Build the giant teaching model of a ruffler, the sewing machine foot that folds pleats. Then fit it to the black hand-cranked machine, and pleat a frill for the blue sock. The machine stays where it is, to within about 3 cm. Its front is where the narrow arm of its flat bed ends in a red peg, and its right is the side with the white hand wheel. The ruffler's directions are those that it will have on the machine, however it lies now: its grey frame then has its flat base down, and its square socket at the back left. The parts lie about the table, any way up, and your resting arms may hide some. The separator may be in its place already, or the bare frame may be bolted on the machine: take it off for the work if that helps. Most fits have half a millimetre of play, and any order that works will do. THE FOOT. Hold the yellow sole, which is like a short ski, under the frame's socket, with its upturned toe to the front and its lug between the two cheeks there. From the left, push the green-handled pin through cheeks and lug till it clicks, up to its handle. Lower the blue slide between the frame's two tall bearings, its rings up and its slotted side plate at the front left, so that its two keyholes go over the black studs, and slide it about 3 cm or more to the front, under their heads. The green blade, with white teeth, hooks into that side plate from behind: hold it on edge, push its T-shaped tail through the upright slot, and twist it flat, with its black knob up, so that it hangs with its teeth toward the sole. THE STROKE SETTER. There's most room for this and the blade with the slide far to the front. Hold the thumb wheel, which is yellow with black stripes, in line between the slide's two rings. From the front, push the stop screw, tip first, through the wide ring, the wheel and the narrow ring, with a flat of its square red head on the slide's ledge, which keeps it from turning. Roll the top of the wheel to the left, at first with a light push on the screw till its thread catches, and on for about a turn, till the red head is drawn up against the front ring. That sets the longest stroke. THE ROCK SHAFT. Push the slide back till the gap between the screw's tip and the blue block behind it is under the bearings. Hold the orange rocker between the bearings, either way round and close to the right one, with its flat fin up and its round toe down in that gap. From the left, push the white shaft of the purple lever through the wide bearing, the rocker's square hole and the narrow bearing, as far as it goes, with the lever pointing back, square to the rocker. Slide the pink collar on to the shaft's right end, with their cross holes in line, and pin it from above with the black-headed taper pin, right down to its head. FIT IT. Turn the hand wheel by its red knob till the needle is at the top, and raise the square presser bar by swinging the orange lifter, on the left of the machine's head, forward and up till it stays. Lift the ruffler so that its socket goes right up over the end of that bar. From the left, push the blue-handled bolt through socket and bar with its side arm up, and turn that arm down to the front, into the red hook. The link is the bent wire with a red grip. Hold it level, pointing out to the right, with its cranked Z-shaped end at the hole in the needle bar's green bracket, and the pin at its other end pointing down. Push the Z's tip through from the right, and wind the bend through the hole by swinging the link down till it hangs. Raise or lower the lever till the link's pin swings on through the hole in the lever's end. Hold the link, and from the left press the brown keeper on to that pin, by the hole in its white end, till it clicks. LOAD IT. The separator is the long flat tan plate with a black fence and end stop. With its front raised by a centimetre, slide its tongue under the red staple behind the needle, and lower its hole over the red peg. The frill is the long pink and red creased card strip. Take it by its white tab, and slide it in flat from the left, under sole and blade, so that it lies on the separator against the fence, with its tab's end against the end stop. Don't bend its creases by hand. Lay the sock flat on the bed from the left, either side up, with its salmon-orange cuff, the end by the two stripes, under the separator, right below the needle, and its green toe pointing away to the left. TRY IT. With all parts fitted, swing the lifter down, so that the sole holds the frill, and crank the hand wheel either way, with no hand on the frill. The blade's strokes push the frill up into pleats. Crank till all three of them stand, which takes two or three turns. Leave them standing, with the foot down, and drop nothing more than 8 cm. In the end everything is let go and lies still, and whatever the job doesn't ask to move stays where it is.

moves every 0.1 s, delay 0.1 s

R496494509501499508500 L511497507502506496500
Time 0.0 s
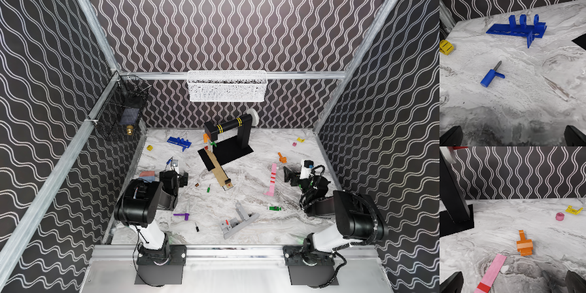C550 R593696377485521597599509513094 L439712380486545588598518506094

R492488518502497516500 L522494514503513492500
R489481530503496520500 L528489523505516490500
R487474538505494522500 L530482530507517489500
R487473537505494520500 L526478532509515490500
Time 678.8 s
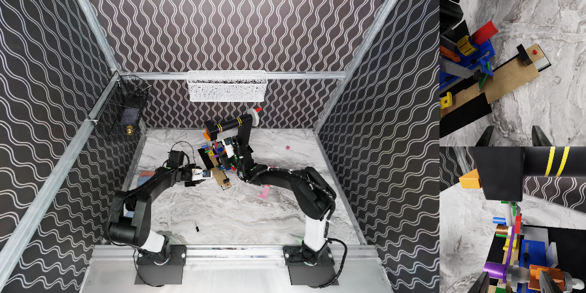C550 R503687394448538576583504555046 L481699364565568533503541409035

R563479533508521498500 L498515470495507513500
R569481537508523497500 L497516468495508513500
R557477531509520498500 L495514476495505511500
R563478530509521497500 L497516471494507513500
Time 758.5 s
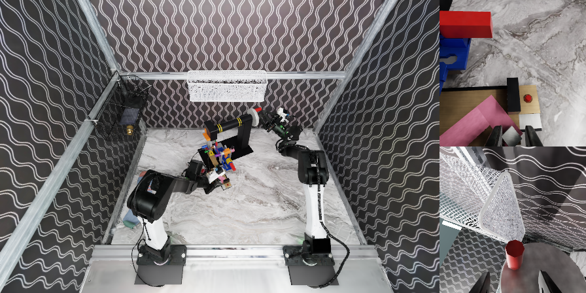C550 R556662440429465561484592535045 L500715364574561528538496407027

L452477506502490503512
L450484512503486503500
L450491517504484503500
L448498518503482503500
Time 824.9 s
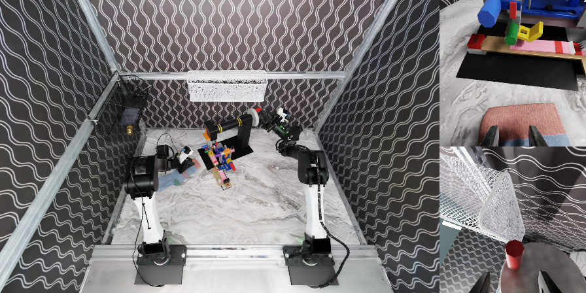C550 R556662440429465561484592535044 L461718399571553546554500416029

hold
L499499497501500500507
L499497494503499500507
L498498484503498500500
L498498478502498500500
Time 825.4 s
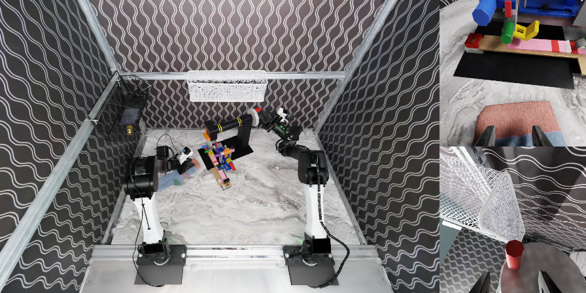C550 R556662440429465561484592535044 L461718397571553546554501416035

L498498485
L498499488
L497501488502498500500
L497504486
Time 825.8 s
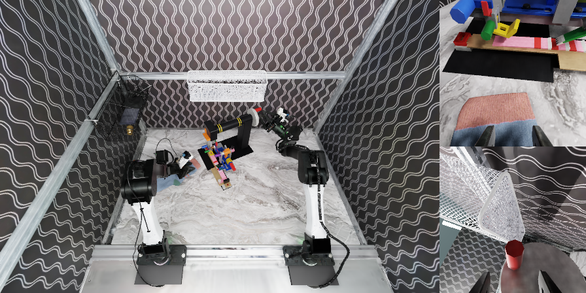C550 R556662440429465561484592535044 L462718390571552547554502416035

L496506489500497500500
L495505495
L495506497
L495507500
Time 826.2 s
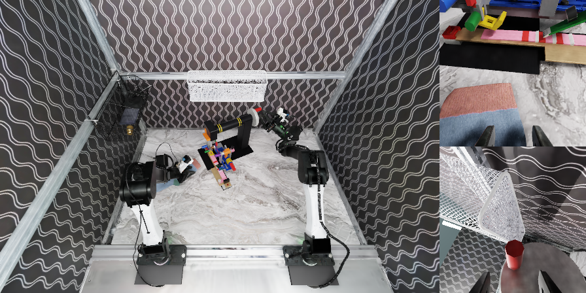C550 R556662440429465561484592535044 L462719386571552548555502416035

L495508502
L494509503
L495513501497498500500
L495516499496498500500
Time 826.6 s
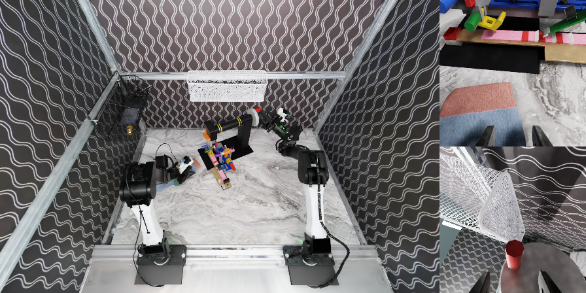C550 R556662440429465561484592535044 L462719386570551549555504417035

L496516498495498500492
L496516498495498500492
L496516498495498500484
L496516498495498500484
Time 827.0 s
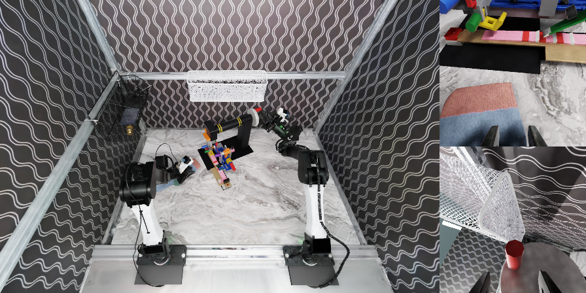C550 R556662440429465561484592535044 L462719386570551549555504417025

L496516498495498500486
L496513499496498500490
L496507500498498500492
L497504501499498501493
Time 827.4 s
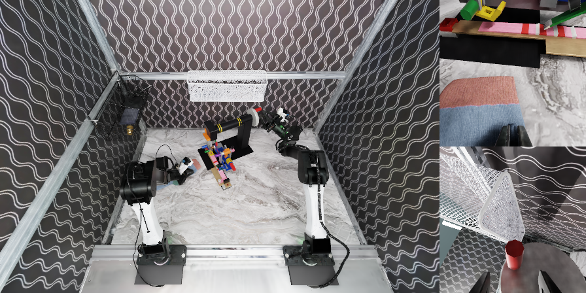C550 R556662440429465561484592535044 L462722385571552548556501417009

L497504500499499501495
L497504500499499501495
L497504500
L497503500
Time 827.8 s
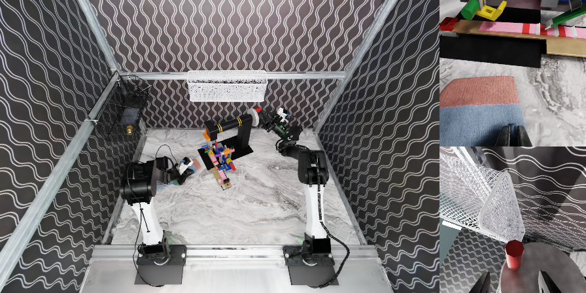C550 R556662440429465561484592535044 L462722385571552548556501417009

L498503500
L498503500
L498503500
L498503500
L498503500
L498502500
L498502500
L498502500
L499502500
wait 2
L499497500
L499492500
L502491501
L505490501500501501493
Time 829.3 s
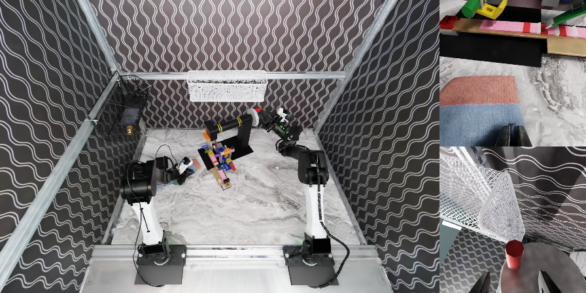C550 R556662440429465561484592535044 L461722385571552547556500417008

L507489502
L509489503501503501493
L511488505502503500493
L513488506503504500493
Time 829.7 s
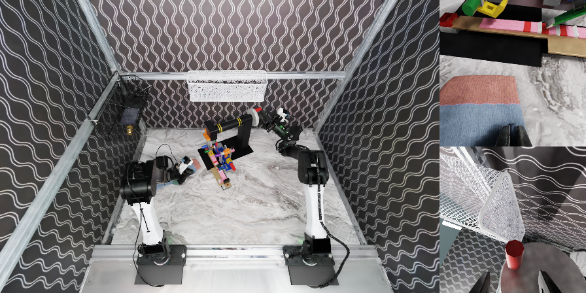C550 R556662440429465561484592535044 L461722385570554547556498417008

L512488506504504500493
L511489505504504500493
L510490504504503500493
L510490503504503499493
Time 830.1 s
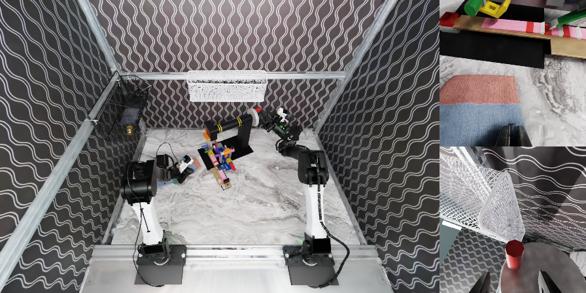C550 R556662440429465561484592535044 L461722386570555546556497417008

L510489503504504499493
L510489503504504499493
L510490502504504499493
L509491501504503499493
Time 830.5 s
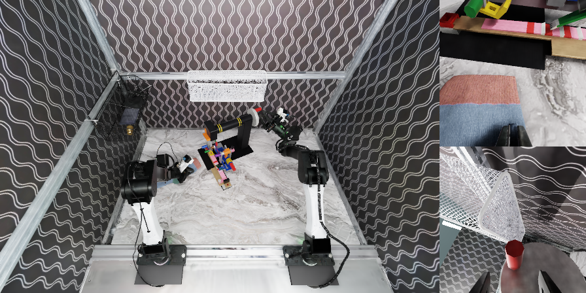C550 R556662440429465561484592535044 L462722387569555546556498417008

L507492500504503498493
L505492500503502498493
L503493499503502498493
L502493499502501498493
